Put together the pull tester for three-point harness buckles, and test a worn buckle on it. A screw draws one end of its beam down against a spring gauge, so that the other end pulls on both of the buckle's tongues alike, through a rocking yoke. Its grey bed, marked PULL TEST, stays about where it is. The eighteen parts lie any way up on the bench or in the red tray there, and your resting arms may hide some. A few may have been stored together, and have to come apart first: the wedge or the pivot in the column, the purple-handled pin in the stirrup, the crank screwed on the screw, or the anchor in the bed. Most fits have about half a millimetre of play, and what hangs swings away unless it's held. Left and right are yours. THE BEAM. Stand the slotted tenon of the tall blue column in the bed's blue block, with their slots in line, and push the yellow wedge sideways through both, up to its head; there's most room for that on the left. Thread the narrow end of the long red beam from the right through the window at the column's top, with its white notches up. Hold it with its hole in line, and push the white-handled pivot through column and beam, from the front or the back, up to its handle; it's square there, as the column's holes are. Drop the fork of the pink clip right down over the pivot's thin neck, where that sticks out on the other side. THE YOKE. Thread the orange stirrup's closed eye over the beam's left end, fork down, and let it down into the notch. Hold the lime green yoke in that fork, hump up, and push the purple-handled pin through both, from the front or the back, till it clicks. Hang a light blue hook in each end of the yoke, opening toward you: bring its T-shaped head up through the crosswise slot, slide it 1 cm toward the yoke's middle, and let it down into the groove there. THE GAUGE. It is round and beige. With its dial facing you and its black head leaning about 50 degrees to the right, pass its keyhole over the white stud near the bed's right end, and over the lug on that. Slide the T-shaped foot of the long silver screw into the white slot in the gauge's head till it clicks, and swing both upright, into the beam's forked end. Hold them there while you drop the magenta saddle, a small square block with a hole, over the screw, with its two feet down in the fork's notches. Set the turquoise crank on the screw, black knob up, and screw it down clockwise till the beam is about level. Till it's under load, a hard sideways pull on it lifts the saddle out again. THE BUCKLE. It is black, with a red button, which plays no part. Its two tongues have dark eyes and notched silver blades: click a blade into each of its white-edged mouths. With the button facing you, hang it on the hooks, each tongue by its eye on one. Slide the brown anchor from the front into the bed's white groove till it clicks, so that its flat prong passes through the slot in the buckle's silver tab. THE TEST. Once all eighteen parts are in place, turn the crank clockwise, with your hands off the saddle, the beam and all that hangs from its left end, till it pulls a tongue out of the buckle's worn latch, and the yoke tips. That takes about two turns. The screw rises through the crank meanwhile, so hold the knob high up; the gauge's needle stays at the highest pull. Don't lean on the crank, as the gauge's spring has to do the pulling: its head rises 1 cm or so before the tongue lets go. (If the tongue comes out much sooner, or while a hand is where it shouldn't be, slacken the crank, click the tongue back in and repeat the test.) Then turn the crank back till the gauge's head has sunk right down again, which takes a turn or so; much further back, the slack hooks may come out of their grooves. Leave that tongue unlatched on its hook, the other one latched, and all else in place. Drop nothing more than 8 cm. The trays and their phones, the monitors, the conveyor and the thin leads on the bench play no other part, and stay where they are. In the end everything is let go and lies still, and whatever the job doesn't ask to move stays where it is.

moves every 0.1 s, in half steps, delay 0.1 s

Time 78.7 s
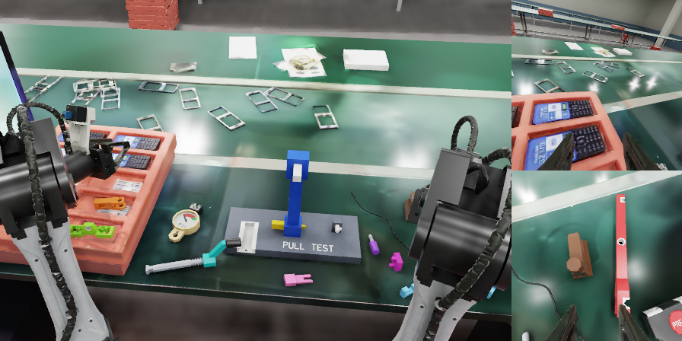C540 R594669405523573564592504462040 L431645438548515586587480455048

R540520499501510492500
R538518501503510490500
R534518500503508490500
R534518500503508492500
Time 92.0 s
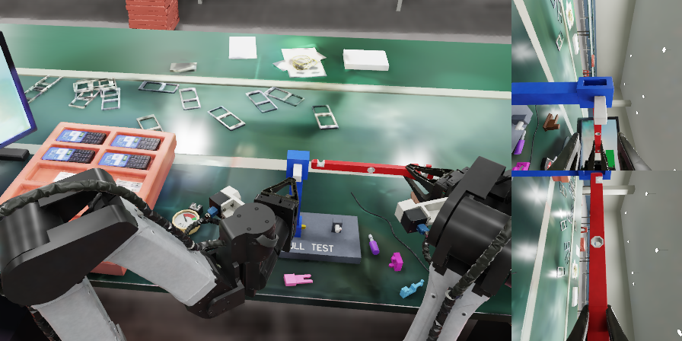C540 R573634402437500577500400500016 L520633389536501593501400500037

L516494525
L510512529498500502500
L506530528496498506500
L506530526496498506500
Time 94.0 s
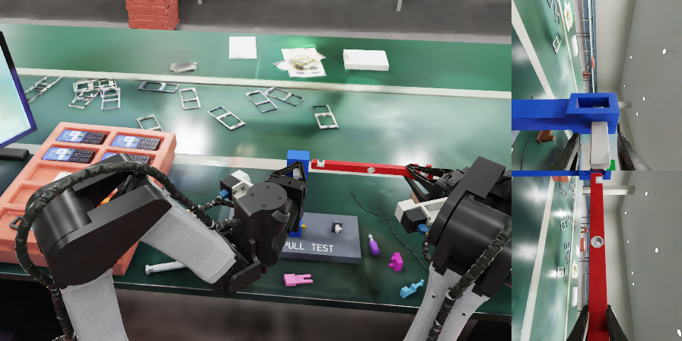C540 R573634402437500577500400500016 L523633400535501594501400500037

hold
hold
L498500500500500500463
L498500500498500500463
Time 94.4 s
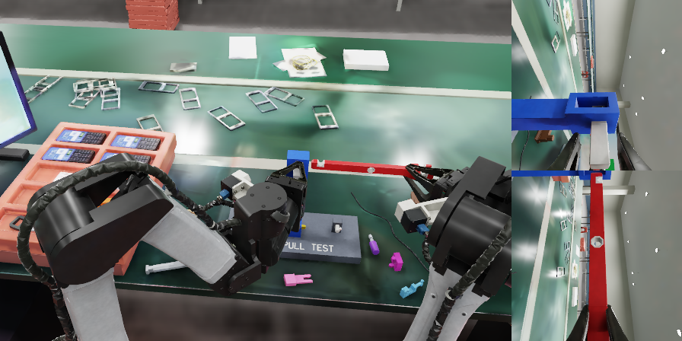C540 R573634402437500577500400500016 L523633400535500594500400500015

L500500500498500500485
L500502500498500500487
L500502500498500500487
L500500500500500500487
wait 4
L498502494
L499502490
L499502486
L501500482
L494502478
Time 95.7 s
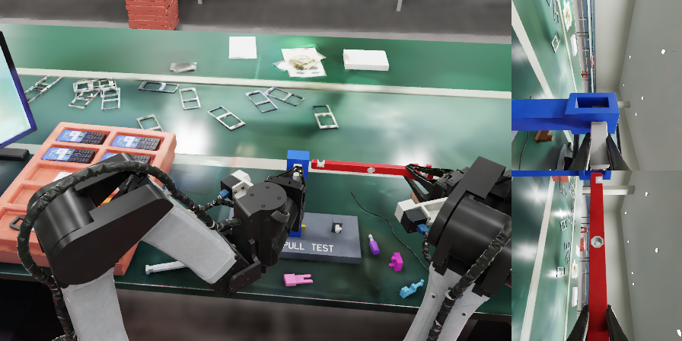C540 R573634402437500577500400500016 L524633399536500593500400500014

L490504473498496502490
L486504469
L484504469
L484506469
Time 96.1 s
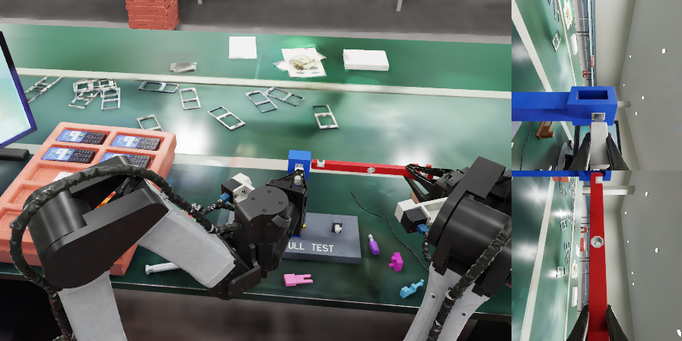C540 R573634402437500577500400500016 L524633396535501594501400501014

L486504471
L486504471
L488504471
L486504475
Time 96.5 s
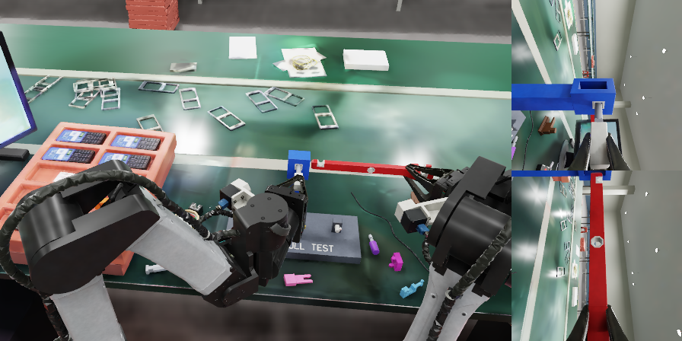C540 R573634402437500577500400500016 L523633393535501594501400501014

L490504477
L492502477500500500490
L494502476
L491502479
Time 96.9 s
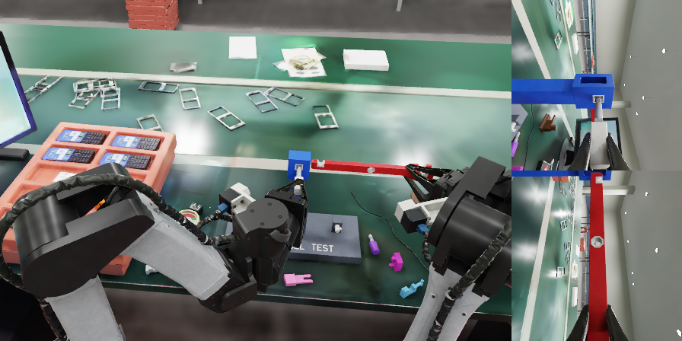C540 R573634402437500577500400500016 L524633390536501593501400501014

L491502485
L491502491
L489504491
L489504491
L489504491
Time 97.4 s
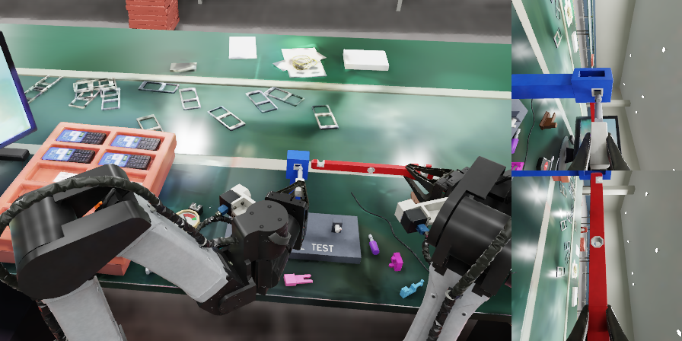C540 R573634402437500577500400500016 L523633389536501593501400501014

L492500493
L496498496
hold
hold
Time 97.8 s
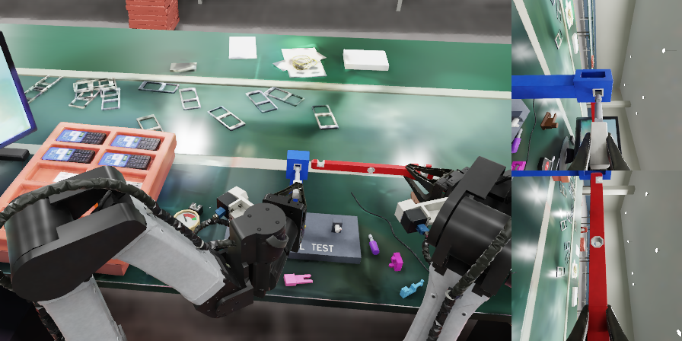C540 R573634402437500577500400500016 L522633388535501594501400501014

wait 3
R496502498
R492502497
R494502498
R496500498
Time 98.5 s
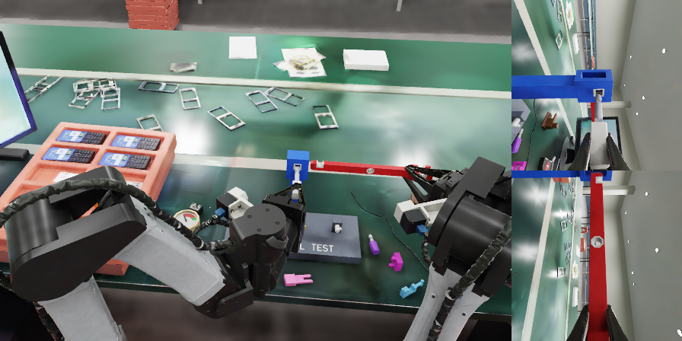C540 R572634402436500577501400500016 L522633388535501594501400501014

hold
hold
hold
hold
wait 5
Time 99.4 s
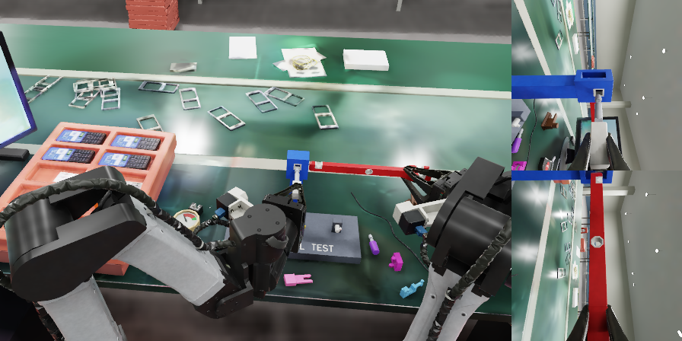C540 R572634401436500577500400500016 L522633388535501594501400501014

hold
hold
R500500502
R498500500
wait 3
R498500502
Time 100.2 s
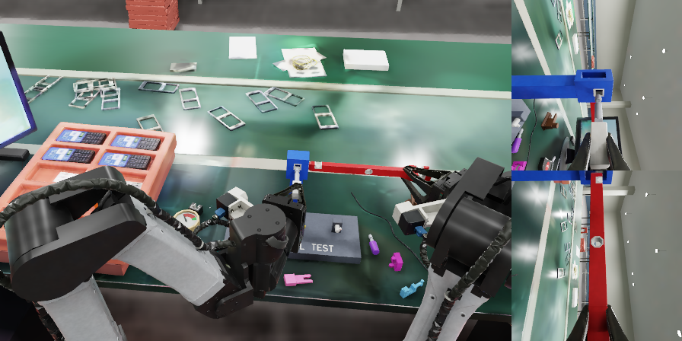C540 R572634401437500577500400500016 L522633388535501594501400501014

R498500504
R496500502
R494500502
R496500500
R494500502
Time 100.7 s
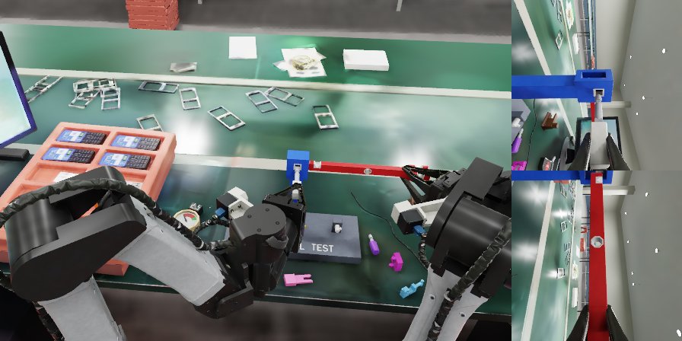C540 R571634401437500577500400499016 L522633388535501594501400501014

R494500502
R494502502
R494502502
R494502502
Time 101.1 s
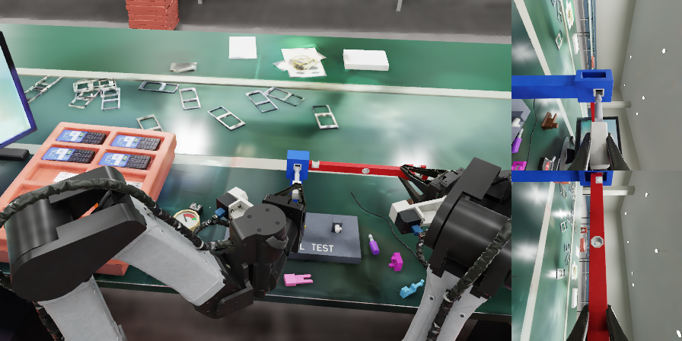C540 R570634402437500577500400499016 L522633388535501594501400501014

R494500502
R494500500
R494500500
R494500500
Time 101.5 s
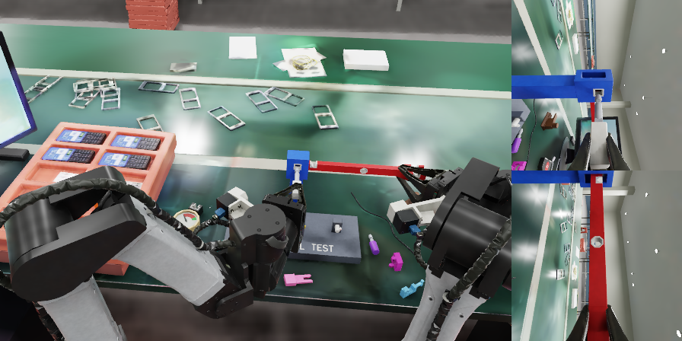C540 R569634402437500577500400499016 L522633388535501594501400501014

hold
hold
hold
hold
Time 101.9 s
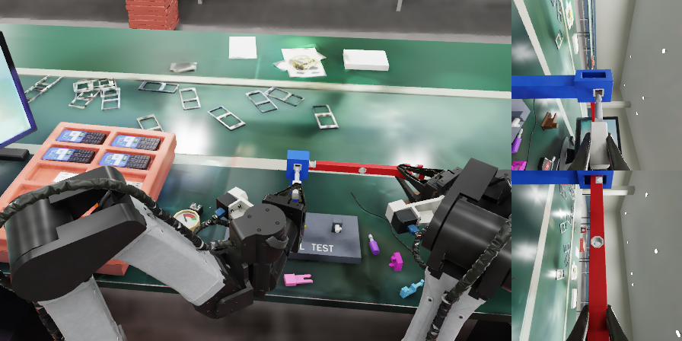C540 R568634402437500577500400499016 L522633388535501594501400501014

hold
R496504502
R492504503
R488504503
R488502503498500500490
R486500503
R486498503498498500490
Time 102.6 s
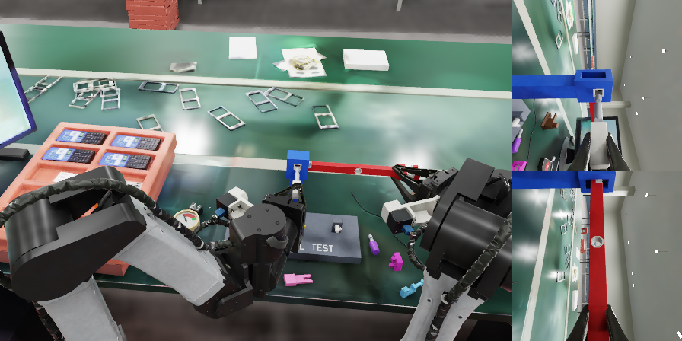C540 R566634402436500577499400499016 L522633388535501594501400501014

R482500505498502502490
R477504508498504502490
R471504508
R469500508
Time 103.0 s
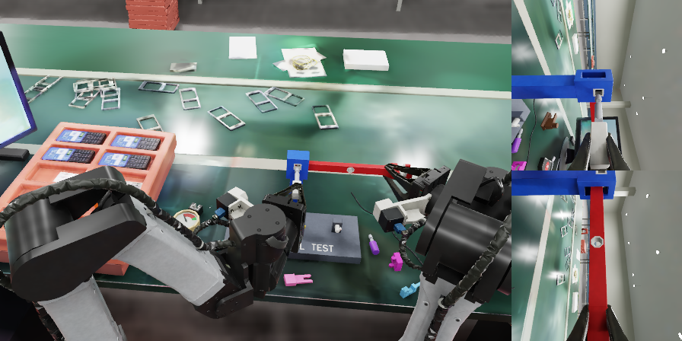C540 R561634403436500577500400500016 L522633388535501594501400501014

R469498508
R469496508
R469496508
R469498508
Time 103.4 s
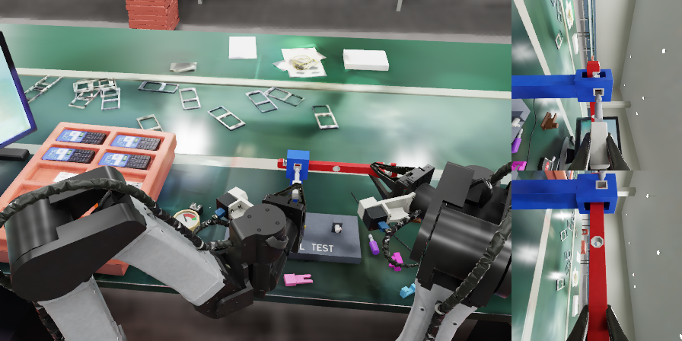C540 R556634404436500577500400500016 L522633388535501594501400501014

R470498506
R469500508500506502490
R466498504500502500490
R464496502500498500490
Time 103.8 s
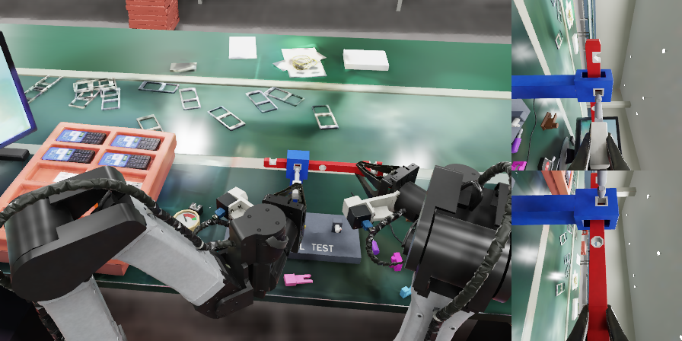C540 R548634404436501577500400501016 L522633388535501594501400501014

R476494500
R486496503502502500490
R492500505
R490498505
